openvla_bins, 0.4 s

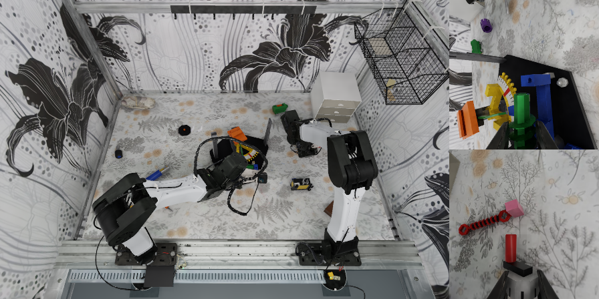R 362 -5 1006, 61 20 76, 5 96 -29, 30. L 68 65 892, 46 -18 87, -4 97 22, 26. Camera 903, -1 -52 -86

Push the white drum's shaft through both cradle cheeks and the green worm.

127 129 129 128 127 129 0 128 128 128 129 128 128 0
